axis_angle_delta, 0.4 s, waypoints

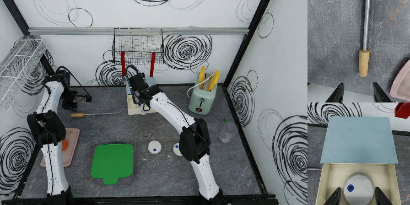R 485 -11 196, 68 7 -73, 11 -99 0, 49. L 504 381 93, 16 2 -99, -98 -9 -16, 44. Camera -132 -48 895, 63 -2 -77, -2 -100 1

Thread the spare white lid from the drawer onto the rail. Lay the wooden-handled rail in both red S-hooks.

right position: 0.7 0.1 -2.9; rotation: -0.09 1.00 0.03 7.3; gripper: 9.0
left position: -0.3 -0.3 -3.6; rotation: 0.00 1.00 0.03 3.0; gripper: 4.5
